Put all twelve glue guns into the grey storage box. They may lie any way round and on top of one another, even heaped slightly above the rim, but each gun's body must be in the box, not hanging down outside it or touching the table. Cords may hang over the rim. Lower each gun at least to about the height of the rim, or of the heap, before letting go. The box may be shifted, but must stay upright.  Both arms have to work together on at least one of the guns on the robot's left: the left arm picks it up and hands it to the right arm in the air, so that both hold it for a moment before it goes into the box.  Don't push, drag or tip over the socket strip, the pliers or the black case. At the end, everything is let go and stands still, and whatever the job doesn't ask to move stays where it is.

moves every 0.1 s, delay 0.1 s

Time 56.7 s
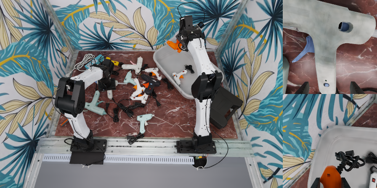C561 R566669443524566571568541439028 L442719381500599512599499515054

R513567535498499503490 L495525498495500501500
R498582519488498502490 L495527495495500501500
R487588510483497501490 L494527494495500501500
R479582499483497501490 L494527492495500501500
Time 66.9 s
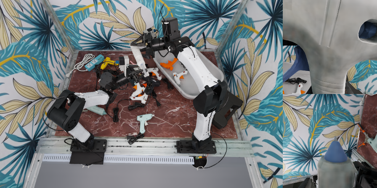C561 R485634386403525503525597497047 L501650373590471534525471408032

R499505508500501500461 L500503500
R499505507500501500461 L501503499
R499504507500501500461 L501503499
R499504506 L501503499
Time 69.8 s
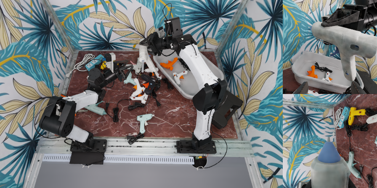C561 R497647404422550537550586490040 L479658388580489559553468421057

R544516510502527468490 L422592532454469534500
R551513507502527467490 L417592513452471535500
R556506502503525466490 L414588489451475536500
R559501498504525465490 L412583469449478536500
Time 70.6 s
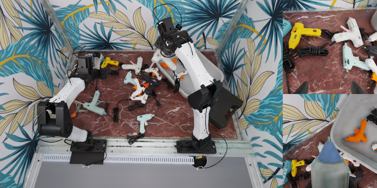C561 R528655414502573568583537458040 L437689396529569567596484475057

R525488485500507485490 L443550411452495522500
R514491486499503492490 L456537420459497517500
R505493487498500498490 L472524438469498511500
R500493487 L481515453476498507500
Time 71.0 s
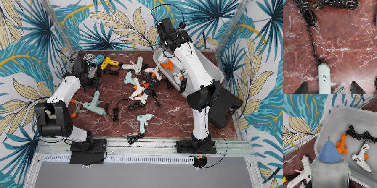C561 R536654413521569569584524451040 L423701380510590542598497482057

R498494487497498501490 L486510463481497504500
R498494487497498501490 L488508468484496503500
R498495489498498502490 L488508470485496502500
R498498492 L489508470485496502500
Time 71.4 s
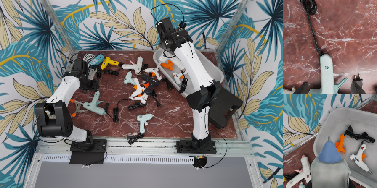C561 R536652412522570568584522451040 L422702377508593536598499481057

R499499494 L491508472486497501500
R499498495 L496508475487498500500
R499497496 L499508478489499500500
R500496497 L500507481491499500500
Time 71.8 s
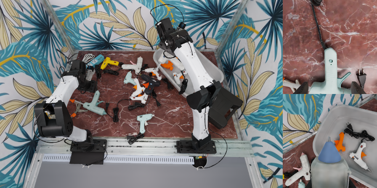C561 R536653411521571567585522451040 L419702374505595532599500484057

R501495497 L501506486493500499500
R501495498 L501505490495500499500
R501496499 L501503494497500499500
R500498501 L501502497
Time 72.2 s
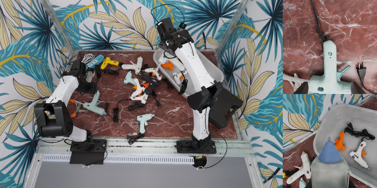C561 R536652410520571567584523451040 L419703370505596527599500484057

L501502499
hold
R500501502
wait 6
R505503513502502502490 L500515500495499501500
R510505525503504504490 L500528500491498501500
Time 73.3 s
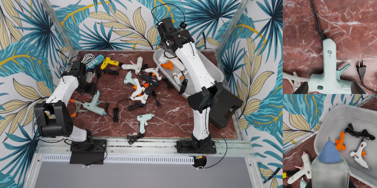C561 R536652410519571568584524451040 L419704370505597525599499484057

R522509546507507508490 L500534500490498501500
R532515563509509510490 L500530499491498501500
R541517574512510512490 L500523500494499502500
R543517577514509513490 L501521501495499502500
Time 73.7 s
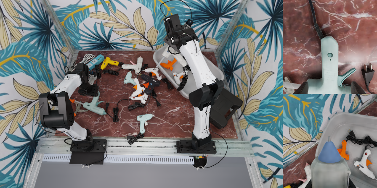C561 R545652421521567571578533446040 L418714370505599514599498485057

R545523574513507512490 L501520500496499502500
R546525571513506511490 L502520499496499502500
R533541556506503508490 L502517499497499501500
R518558543498501505490 L502516500
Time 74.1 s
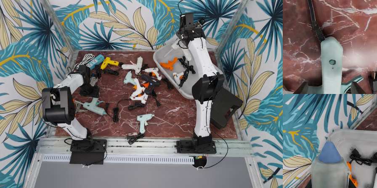C561 R564661441524563574567545441040 L418720370503599510599498486057

R500566536495499503490 L502515500
R485572534494497503490 L502515500
R481566535497497503490 L502514501
R479556536501498503490 L502513501
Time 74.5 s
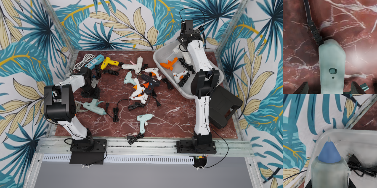C561 R568684451524569569565541436040 L418725370503600508599498487057

R482539532504499503490 L502513501
R485527526506499502490 L502513501
R490519519505499502490 L502509500
R492517516505500502490 L502505500
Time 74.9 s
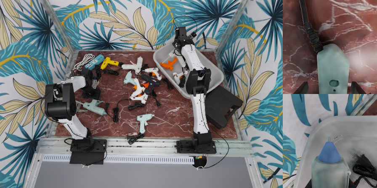C561 R564698458523570568565541436040 L418729370503600509599498487057

R494518513503500502490 L502502500
R494518510 L503502499
R495515507 L502502498
R495511506 L502502498
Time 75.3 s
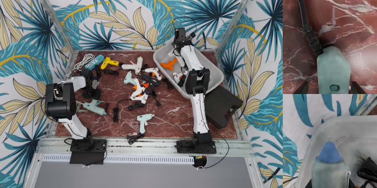C561 R564700460522568570565543437040 L418729371503600509599498487057

R495510506 L502502498
R495510506 L502501498
R495510505 L501501498
R495509504
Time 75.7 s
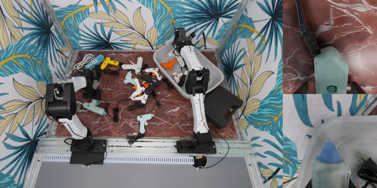C561 R564701461523568570565543438040 L418729370503600509599498487057

R495508503
R496507502
R497507501
R498506500
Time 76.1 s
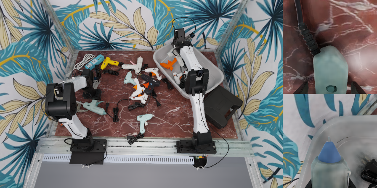C561 R563701462522567571565544438040 L418730370503600509599499487057

R500503498
R502499497
R504495496
R504494496
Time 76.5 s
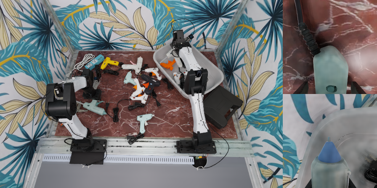C561 R561704463521567571564546438040 L418730370503600509599499487057

R504494496
R504494496
R504494497
R504494497
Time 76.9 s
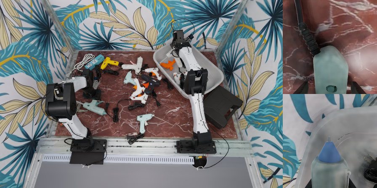C561 R561705462521568571564545438040 L418730370503600509599499487057

R504493498
R503491499
R502491500502500499522 L500500500500500501460
R501491500502500499522 L500500500500500501460
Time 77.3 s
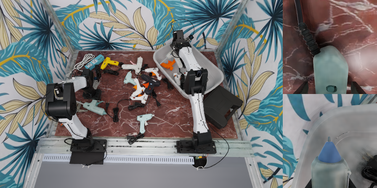C561 R561705461521569569565544437040 L418730370503600509599499487048

R501491501502500499520 L500500500500500500461
R501494502 L500500500500500501469
R501503502 L500500500500500501469
R501506501 L500500500500500501469
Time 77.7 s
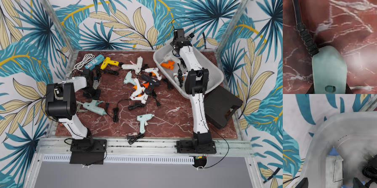C561 R562701461521567571565544438061 L418730370503600509599499487032

R499493498501500500500 L500488500
R497480494503500501500 L500476500
R492461484507496501513 L499461500
R488441477511493502513 L499446502
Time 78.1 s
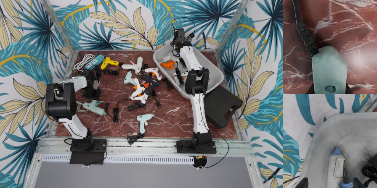C561 R562700460521567571565544438064 L418729369502600506599499487032

R481436468516488504507 L500426505503500499490
R473438464520483505500 L500415504503500499490
R469459453521479505500 L501407499
R467473449521476504500 L501404492
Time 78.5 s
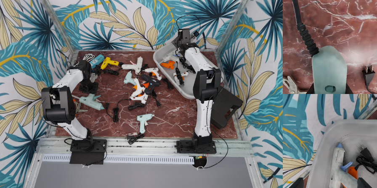C561 R560683446514559579569551449073 L418710372501600509599500487032

R463476442525472504500 L511406488501498495490
R459467438529468504500 L521409486502497491490
R455457434533465504500 L544423481505494480490
R452448432537464504500 L565435478508492470490
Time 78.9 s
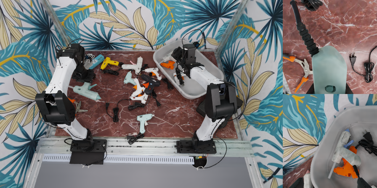C561 R553680423493545589577559476073 L420683374503599513599499489032

R452448429538464503500 L583450476508491460490
R452452425538464501500 L592455480509490454490
R453455422538466500500 L596460486505492450490
R455457419539467500500 L598462492502495448490
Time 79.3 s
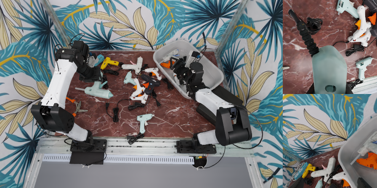C561 R542668399464513592576561521073 L442671366531593518595469495032

R456459416539468500500 L599460499498499447490
R459460414540469499500 L600456500495502446490
R460461411541471499500 L600450499491507447490
R462463409542473500500 L600446497488512447490
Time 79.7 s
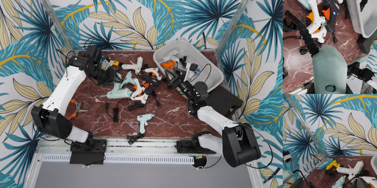C561 R530657374439481577564545562073 L470669362566574512575434504032

R465466410541476500500 L596446496484517451490
R469469412541479501500 L591449495481522455490
R477476428534484501500 L571453494484521464490
R483484445527489501500 L553450494490519469490
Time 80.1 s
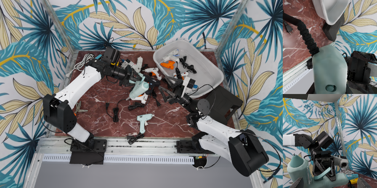C561 R519645346424454546544514588073 L498666361588547490548413516032

R490494470516494500500 L530446495498514475490
R493502485507497498500 L515446495504511479490
R495508495502498497500 L507453495506508483490
R494512498499497496500 L504461495506507486490
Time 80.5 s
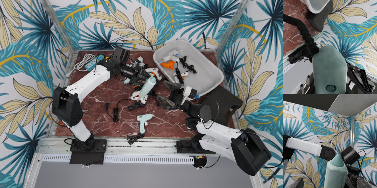C561 R517639336423444532540497592073 L508662360592533479537410522032

R493514500497497496500 L503465495506507488490
R493515501496497495500 L502467495506506489490
R494512501497497496500 L502470495506506489490
R495509500497498497500 L501477495505505492490
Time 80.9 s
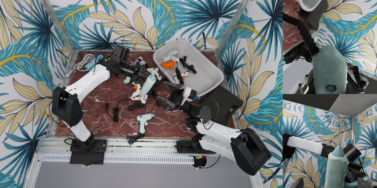C561 R516640335422445531539496592073 L509658360593528478533408520032

R496506501498499498500 L500484495503504494490
R498503500 L499489496502502497490
L499494497
L499497498
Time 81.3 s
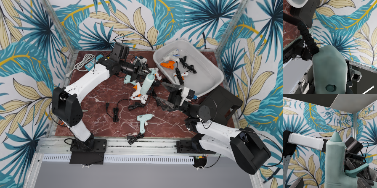C561 R515642335421447530538497593073 L510654360594523474528405517032

L499497499
L499498499
hold
hold
